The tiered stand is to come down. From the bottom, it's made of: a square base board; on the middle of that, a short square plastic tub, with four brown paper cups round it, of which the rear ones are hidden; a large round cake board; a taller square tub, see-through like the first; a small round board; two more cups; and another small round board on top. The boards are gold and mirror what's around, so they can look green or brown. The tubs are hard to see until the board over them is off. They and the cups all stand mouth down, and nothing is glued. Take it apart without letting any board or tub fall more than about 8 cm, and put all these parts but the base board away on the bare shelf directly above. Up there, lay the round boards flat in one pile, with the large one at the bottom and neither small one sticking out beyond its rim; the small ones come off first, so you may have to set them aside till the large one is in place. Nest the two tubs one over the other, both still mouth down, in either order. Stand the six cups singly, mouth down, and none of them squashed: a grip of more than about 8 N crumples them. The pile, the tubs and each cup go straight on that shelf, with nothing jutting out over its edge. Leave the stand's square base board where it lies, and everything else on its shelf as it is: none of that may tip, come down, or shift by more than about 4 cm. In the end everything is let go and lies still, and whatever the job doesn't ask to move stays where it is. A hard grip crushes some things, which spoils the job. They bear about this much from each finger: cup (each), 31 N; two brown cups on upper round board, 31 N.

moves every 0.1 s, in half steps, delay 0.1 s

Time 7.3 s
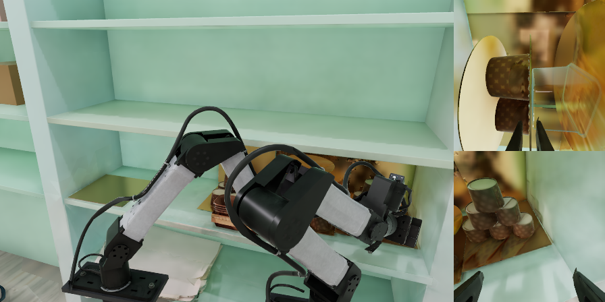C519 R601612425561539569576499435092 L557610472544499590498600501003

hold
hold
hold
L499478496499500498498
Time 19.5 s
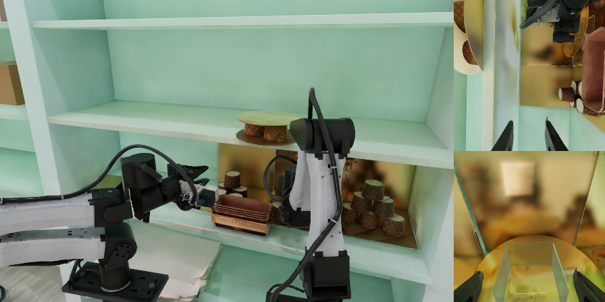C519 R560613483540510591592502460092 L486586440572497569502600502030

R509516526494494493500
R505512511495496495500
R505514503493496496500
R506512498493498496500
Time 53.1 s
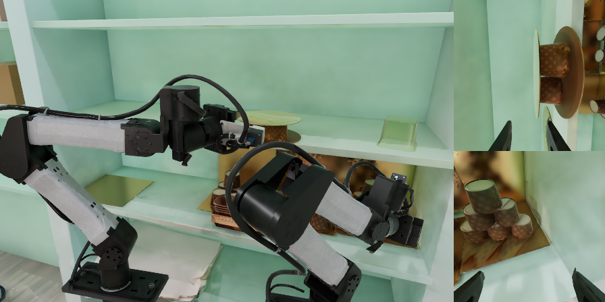C519 R601611424561539569575499434090 L508549434565499576499600502033

L536512531499502498500
L539512537
L540506539499506498500
L533506528499506498500
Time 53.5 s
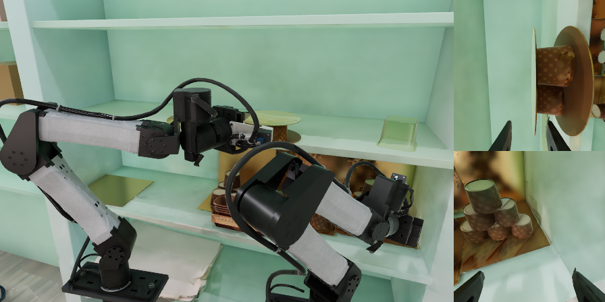C519 R601611424561539569575499434090 L513551440563500577499600501033

L525508516500506500500
L514506506500506500500
L507500504
L503498503
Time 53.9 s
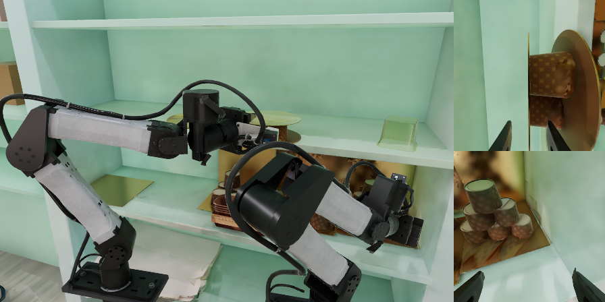C519 R601611424561539569575499434090 L516553442565500576498600501033

L503498503
L502498506
L502498506
L501500504
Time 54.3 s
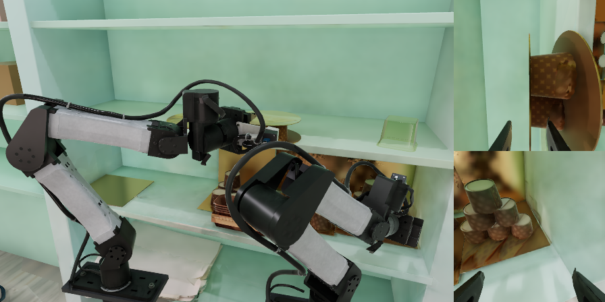C519 R601611424561539569575499434090 L516552442565500576498600501033

hold
hold
L500502500500500500467
L500502500500500500467
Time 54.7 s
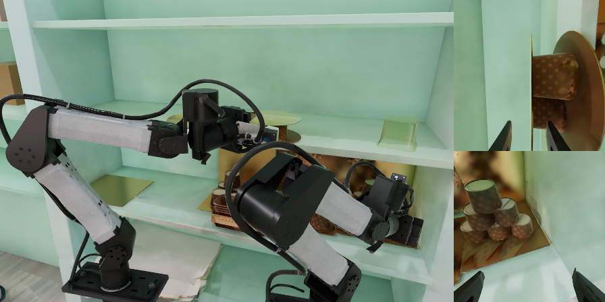C519 R601611424561539569575499434090 L516552442566500576499600501012

L500502500500500500488
hold
hold
hold
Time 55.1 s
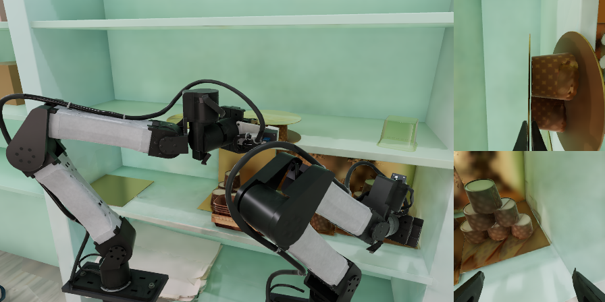C519 R601611424561539569575499434090 L516552442566500575499600501003

L493468496500500494498
L486436494503500487498
L487426489501500489498
L486430487501500496498
L490458493499498502498
L494478493499500504498
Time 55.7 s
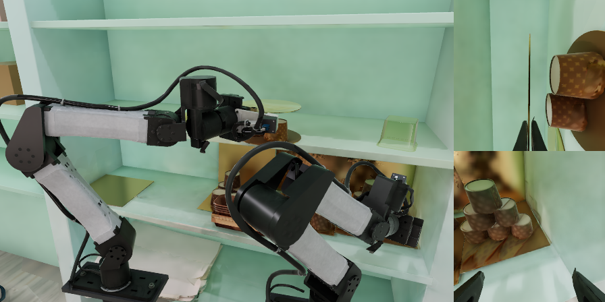C519 R601611424561539569575499434090 L515544442566499575500600501003

L494488493
L496490493
L496488495
L496488495
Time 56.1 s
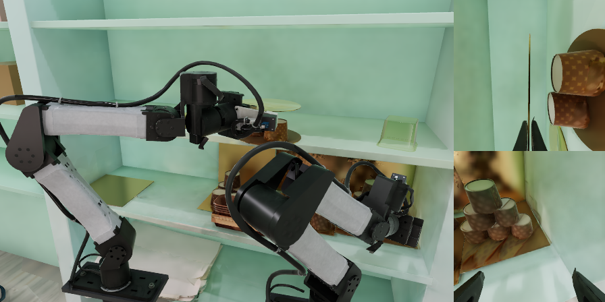C519 R601611424561539569575499434090 L515544442566501575498600501003

L496488493
L496488495
L496488495
L495490497
L496494499
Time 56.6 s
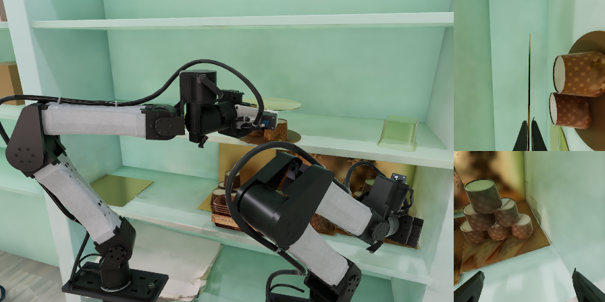C519 R601611424561539569575499434090 L515543441566500575498600501003

L496496499
L496498499
hold
hold
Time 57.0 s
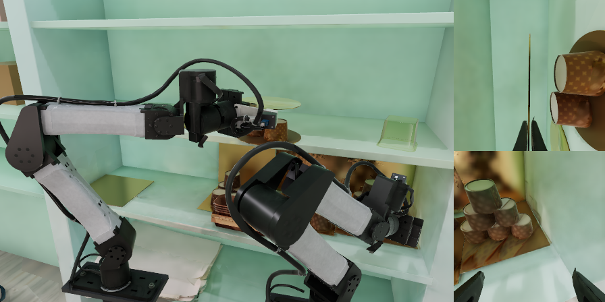C519 R601611424561539569575499434090 L515542441566500575499600501003

hold
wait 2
L491494507498498501498
L482486516
L463480531496496499498
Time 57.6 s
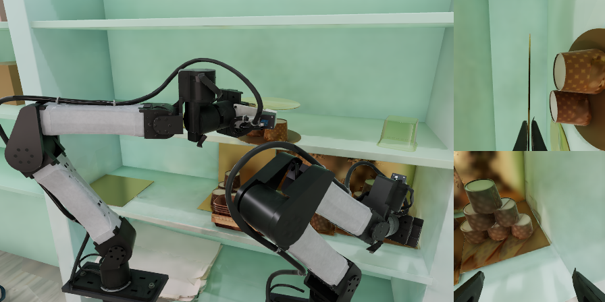C519 R601611424561539569575499434090 L514543441565502576496600501003

L450476545492494500498
L437480563487492504498
L433482573483494507498
L426484583479494508498
